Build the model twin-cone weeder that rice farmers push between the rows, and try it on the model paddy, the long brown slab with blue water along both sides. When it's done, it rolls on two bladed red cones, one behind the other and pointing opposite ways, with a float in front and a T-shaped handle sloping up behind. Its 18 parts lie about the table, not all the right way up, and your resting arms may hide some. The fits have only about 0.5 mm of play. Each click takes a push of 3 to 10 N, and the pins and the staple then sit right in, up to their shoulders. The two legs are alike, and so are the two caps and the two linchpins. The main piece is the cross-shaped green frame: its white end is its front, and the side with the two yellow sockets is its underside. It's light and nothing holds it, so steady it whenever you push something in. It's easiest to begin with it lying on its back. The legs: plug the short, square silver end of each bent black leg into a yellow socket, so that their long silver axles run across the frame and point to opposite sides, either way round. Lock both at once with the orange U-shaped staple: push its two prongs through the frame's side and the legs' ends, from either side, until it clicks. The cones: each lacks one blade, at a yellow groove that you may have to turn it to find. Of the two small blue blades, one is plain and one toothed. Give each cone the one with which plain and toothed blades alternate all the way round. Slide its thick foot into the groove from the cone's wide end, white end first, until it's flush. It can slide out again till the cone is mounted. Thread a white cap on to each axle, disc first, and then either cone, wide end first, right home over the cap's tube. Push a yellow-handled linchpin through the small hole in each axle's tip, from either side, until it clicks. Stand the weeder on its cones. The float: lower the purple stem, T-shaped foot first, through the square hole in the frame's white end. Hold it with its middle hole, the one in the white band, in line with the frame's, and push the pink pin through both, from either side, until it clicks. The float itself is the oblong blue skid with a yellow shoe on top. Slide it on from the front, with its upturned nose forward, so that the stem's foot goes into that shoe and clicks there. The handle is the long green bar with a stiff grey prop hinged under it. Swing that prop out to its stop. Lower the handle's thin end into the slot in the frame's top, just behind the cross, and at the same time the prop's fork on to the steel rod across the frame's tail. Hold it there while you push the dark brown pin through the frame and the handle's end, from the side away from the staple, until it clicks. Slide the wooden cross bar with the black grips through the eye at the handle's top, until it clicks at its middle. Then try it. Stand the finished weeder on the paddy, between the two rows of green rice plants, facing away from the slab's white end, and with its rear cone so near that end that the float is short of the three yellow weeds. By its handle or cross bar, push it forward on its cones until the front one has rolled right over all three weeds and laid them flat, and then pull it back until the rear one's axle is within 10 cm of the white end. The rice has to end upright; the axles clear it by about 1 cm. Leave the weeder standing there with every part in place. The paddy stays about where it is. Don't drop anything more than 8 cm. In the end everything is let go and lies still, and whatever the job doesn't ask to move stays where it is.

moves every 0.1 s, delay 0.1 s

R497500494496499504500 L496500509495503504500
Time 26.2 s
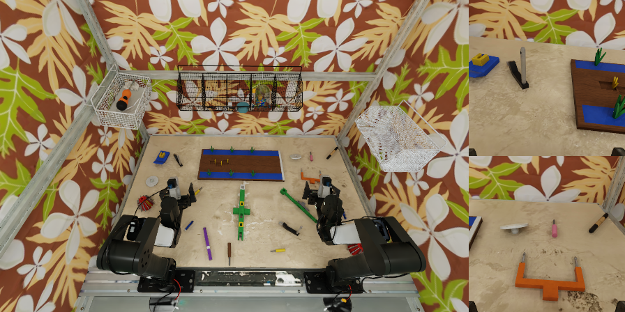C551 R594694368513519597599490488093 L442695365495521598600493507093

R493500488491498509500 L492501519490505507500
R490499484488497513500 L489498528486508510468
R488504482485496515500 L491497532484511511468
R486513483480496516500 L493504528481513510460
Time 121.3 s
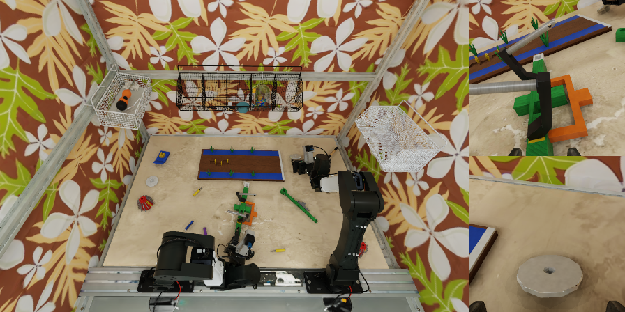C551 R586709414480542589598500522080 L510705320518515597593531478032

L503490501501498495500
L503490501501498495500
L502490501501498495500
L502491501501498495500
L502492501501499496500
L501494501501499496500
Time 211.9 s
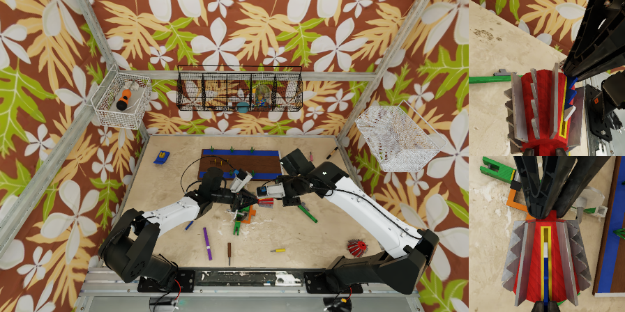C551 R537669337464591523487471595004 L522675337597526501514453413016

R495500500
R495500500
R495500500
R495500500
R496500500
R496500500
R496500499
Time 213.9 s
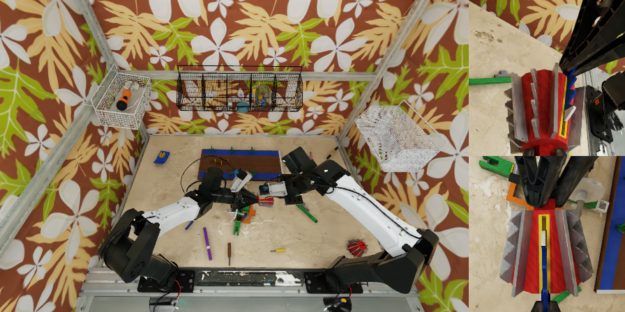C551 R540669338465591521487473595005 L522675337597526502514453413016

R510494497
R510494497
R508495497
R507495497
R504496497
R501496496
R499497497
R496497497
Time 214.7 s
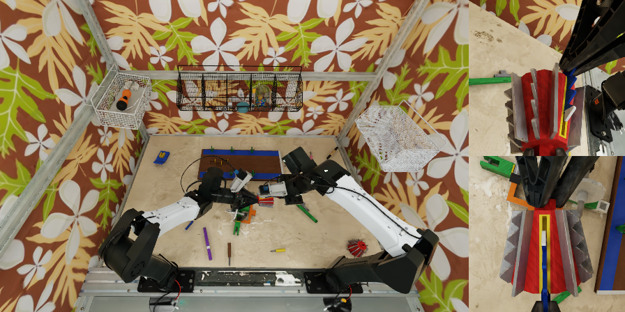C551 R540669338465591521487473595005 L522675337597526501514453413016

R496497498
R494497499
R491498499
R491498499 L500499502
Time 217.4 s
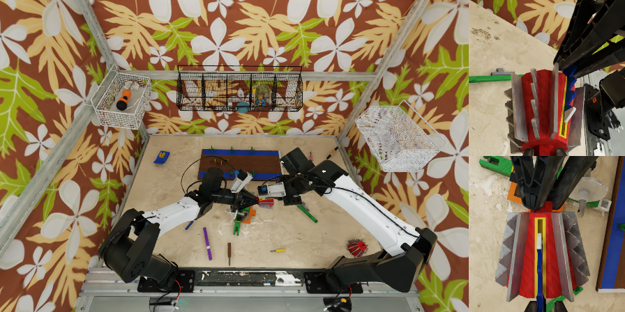C551 R540669338467592522488473596012 L523675336597526500513452413016

R507497496 L499499503
R504499496 L499500502
R502502497 L499500502
R502502498 L499500502
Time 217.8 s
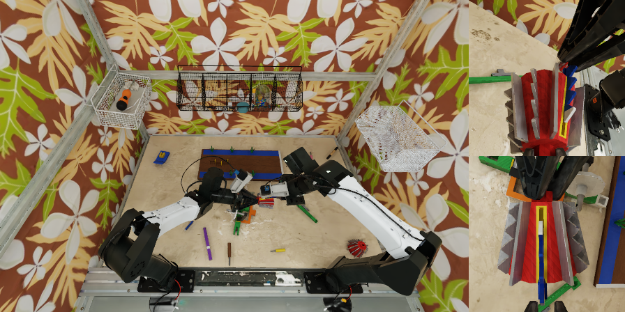C551 R541668337466591523488472595012 L523675336597526501513453413016

R502502498 L499500502
R502502498 L499500502
R502502498 L499500502
R502502498 L499500502
R502502498 L499500502
R501502498 L499500502
R501501498
hold
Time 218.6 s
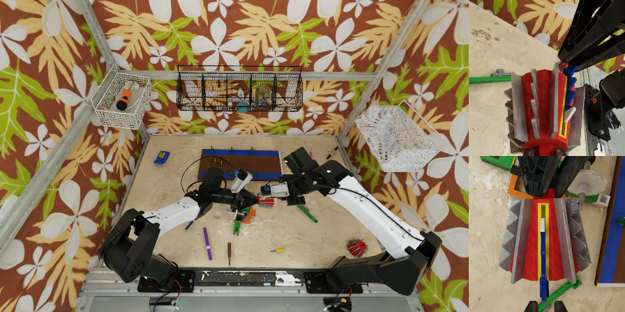C551 R542668337467592522487473595012 L523675336597526501513453413016

hold
R500501499499500500488
R500501499499500500488
R498501499
R497501499
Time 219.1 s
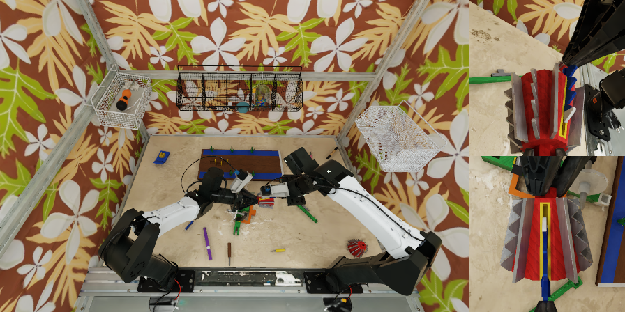C551 R542668337467592522488473595001 L523675336597526501513453413016

R494502499
R492502499
R490503499
R488503499
R486504500
R485505500
R486504500
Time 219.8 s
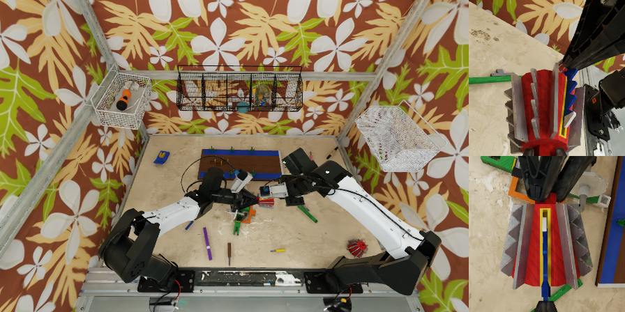C551 R540668337467592522488472595001 L523675336597526500513453413016

R489504500
R491503500
R492503501
R492503501
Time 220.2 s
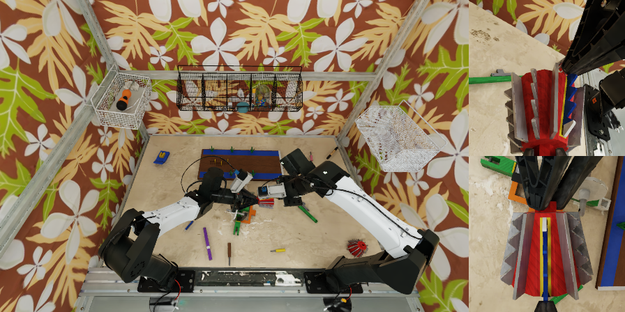C551 R539669337467592522488472595001 L523675336597526501513453413016

R492503500
R492503500
R493503500
R493503500
R493503500
R493503500
R493503500
R494503500
R495502500
R495501499
R495501499
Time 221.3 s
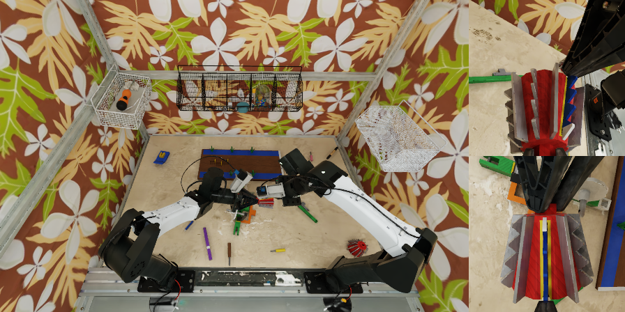C551 R539669337468592522488473595001 L522675336597526501514453413016

R495501499
R495501500
R495501500
R500500500500500500500
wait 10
R512497501
R525495501
R536495498500501501500
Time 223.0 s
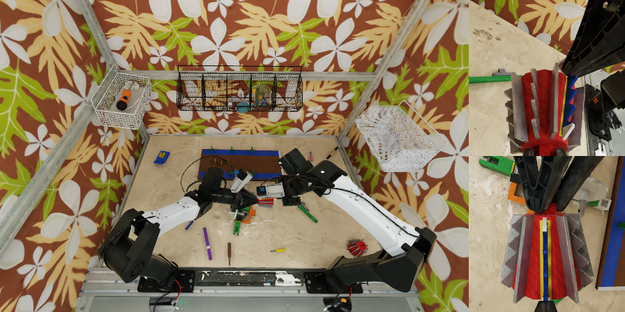C551 R539669337467592522488473596001 L522675337597526501514453413016

R544496494500501502500
R537507485500502506500 L500503498
R534516479499506509500 L497506498
R517522477498506513540 L496507498497501502490
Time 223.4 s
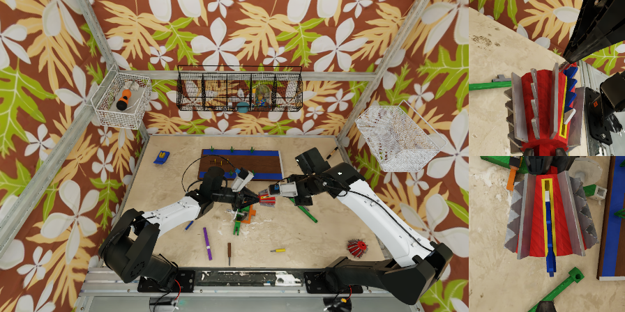C551 R551670334462590523495474596000 L524673337597525502513454412016

R501519484500505518540 L497507497497501502490
R491516493500506521529 L497507497497501502490
R488516497499507522505 L497507497497501502490
R483514500499507522500 L497507497497501502490
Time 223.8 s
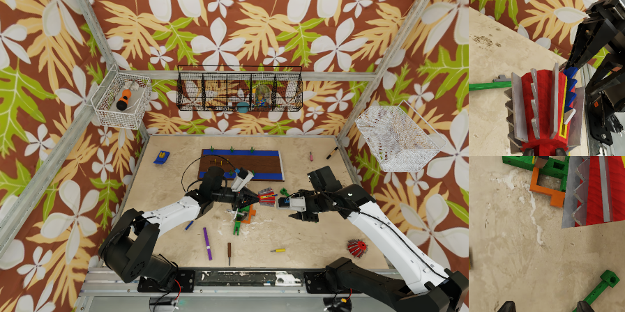C551 R551678326450584521503477597044 L523673337597525502513454412016

R480513502499506522500 L497507497497501502490
R476511504499506523500 L497507497497501502490
R474511506498506523500 L497507497497501502490
R470510508498505523500 L498507497498501502490
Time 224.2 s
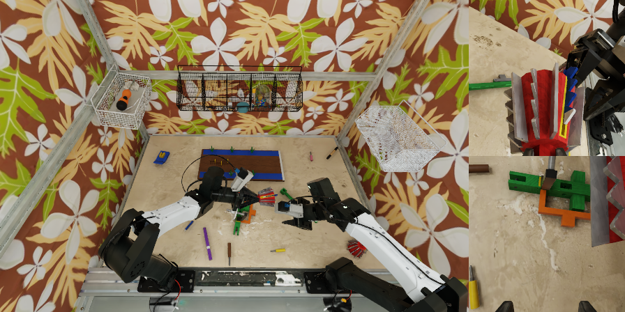C551 R546686324436574520512485598044 L523673337597525502514454412016

R466508509498504523500 L498506496
R463506511498502522500 L499504496
R465505514498502520500 L499503497
R469502515499502517500 L499503497
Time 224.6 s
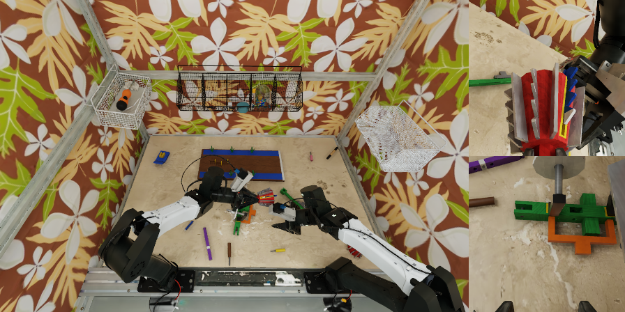C551 R536693324424563516516494599044 L523674337597526502514453413016

R474498515500502514500 L499503497
R478495515502502512500 L499502497
R482495514502502509500 L499502497
R486497511502502507500 L499502497
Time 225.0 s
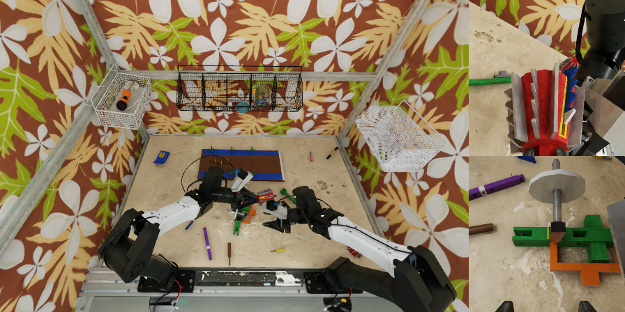C551 R529694327419556515517499599044 L523674337596526502514453413016

R488497509502502506500 L500502497
R489497509502501506500 L501502495
R489496509503501506500 L501502495
R488495510504500506500 L501502495
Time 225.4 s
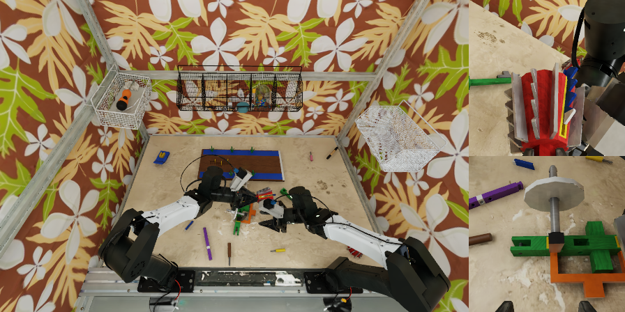C551 R526696327417555514518502598044 L522674338596526503516453413016

R490495509504500506500 L502502494
R492493509505500505500 L502502493
R494492507505500504500 L503501492499503499490
R495492505505500504500 L504501491499504499490
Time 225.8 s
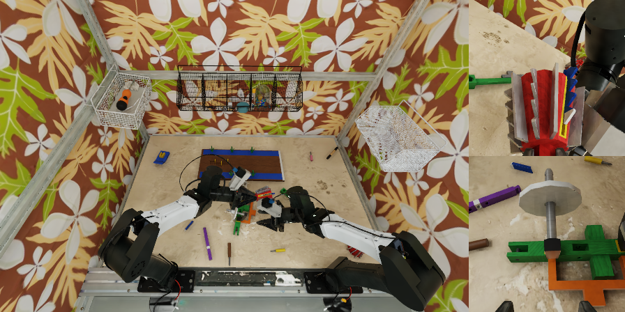C551 R525697328417553514519503598044 L521675339596527505517453413016

R495492505505500504500 L504501490499504499490
R495492505505500504500 L504501490499504499490
R496492505505499504500 L504501491499504499490
R496492505505499503500 L504501490499504499490
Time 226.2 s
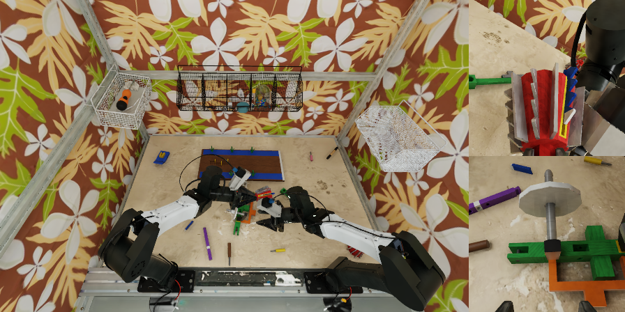C551 R525697328416553514519504598044 L521675339596527505517453413016

R496492505506499503500 L504501490499504499490
R496492505506499503500 L504501490499504499490
R496492505506499503500 L504501490499504499490
R496492505505499503500 L504501490499504499490
R496492505505499503500 L504501491499504499490
R496492505505499503500 L504501491499504499490
R496492505505499503500 L504501491499504499490
R496492505505499503500 L504501491499504499490
R488498507505499503500 L497489497501503503490
R481504508505499503500 L491477502503503506490
R478505508505500503500 L489471504504503507490
R475511508505500501500 L481468508507504509490
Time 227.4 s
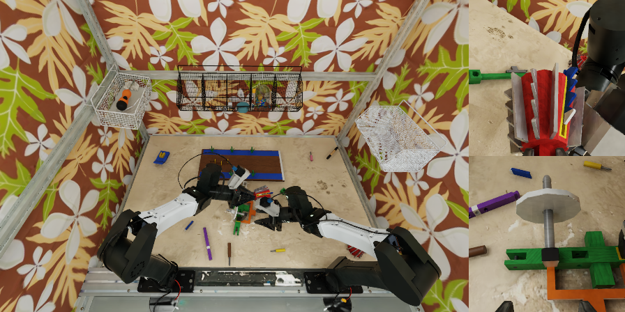C551 R520698328415551512516503599044 L520672341595532504519455413016

R476514511504503500500 L470475513509504513490
R481514517503505500500 L457496514506503518490
R484509518503506500500 L451509512504503521490
R490501519504506501500 L451522503501506521490
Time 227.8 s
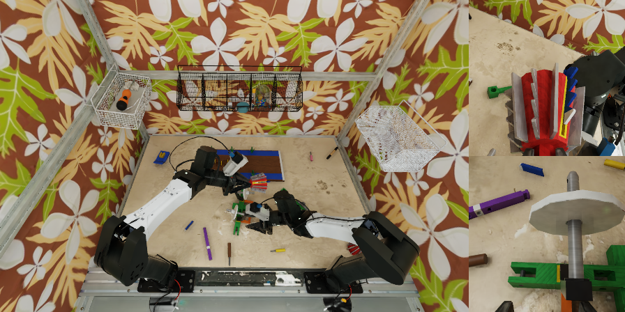C551 R513704328415552510513503599044 L512659347592539506519470406016

R493497517504506501500 L451528497499509520490
R497497514503506501460 L450529491498510517490
R500498512502505500460 L450526487497512514490
R501500510500504500478 L452525482497513511490
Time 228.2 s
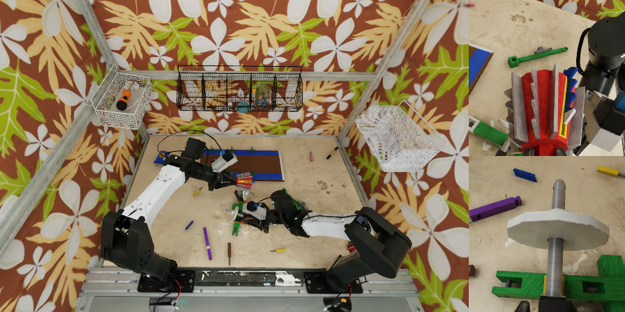C551 R511704330414550513515500599013 L496665349584554501516477404016

R502500509500504499488 L454524479496514508490
R502502509500504499488 L457524475496514505490
R502503509500504499488 L459524474495515502490
R502503509500504499490 L461525473495515498490
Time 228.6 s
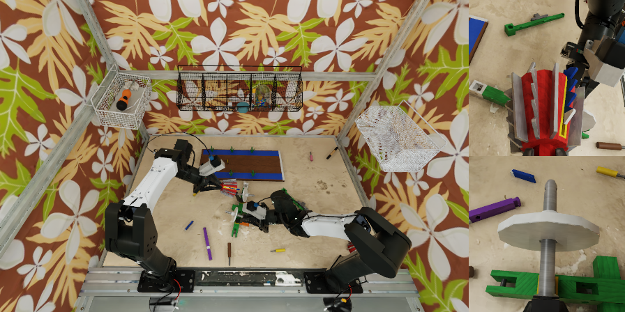C551 R511704330414550513515500599013 L485672347581558494508480402016

R502503509500504499490 L463527472494514496490
R502503508500504499490 L475518475494511495490
R503503508500504499490 L483520474493509495490
R503503508500504499490 L488521476492507494490
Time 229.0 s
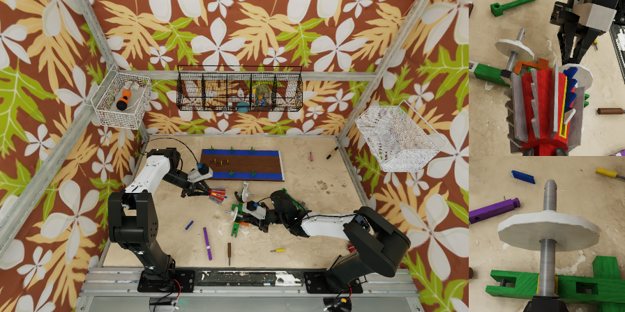C551 R511704330414549513515500599013 L476679345581557488496484401016

R503503508500504499490 L488524477490505494490
R503503508500504499490 L488522480489503495490
R503503508500504499490 L490516482490502495490
R503502508500504499490 L497510483490501496490
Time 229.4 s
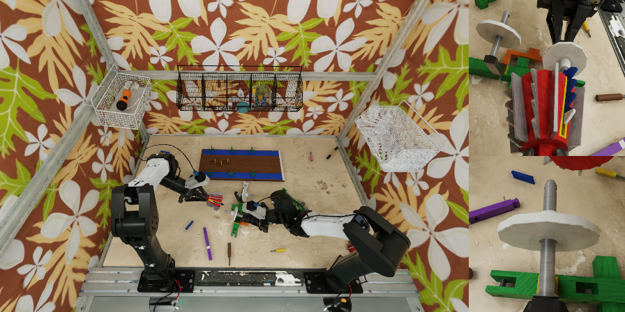C551 R511704330414549513515500599013 L473686342582555483490485402016

R503503507500503498490 L501507484490500496490
R503502507500503498490 L504506484489499497490
R503502507500503498490 L505505485489499497490
R503502507500503498490 L506505485489499497490
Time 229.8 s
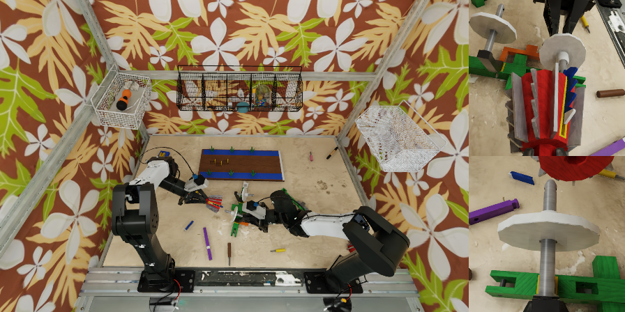C551 R510704330414549513515500599013 L474689342582554483489487402016

R503502506500503498490 L507504485488499497490
R503502506500503498490 L505503485487498497490
R503502505500503498490 L503501485487498498490
R503502505500503498490 L501500485487497498490
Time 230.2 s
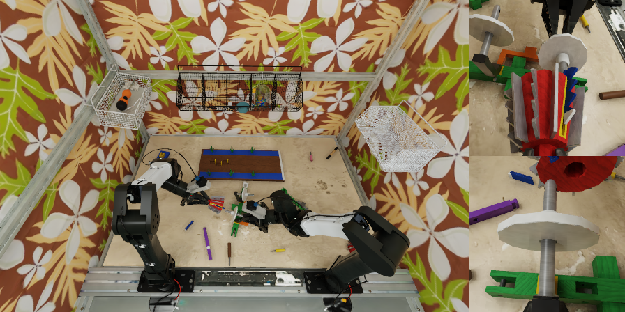C551 R510704330414549513515500599013 L476690341583554483487488402016

R503502505500503498490 L500500485486497498490
R503502505500503498490 L500499485486498498490
R503502505 L500498485487498498490
R502502504 L500498485487498499490
